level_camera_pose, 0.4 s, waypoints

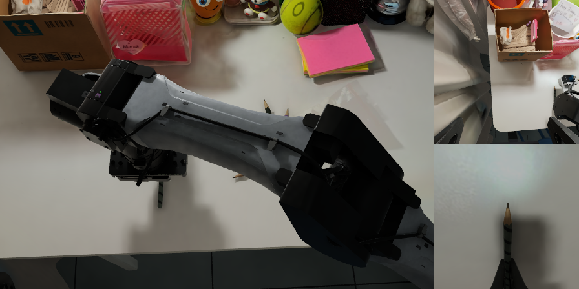R -127 694 221, 1 100 0, 100 -1 -2, 6. L -352 400 280, 3 88 47, 100 -1 -3, 95. Camera 709, -6 93 35, 100 6 0
R468673305501600500600499498006 L412600320503588547600499497095

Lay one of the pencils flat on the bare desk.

R468674305501600501600499498021
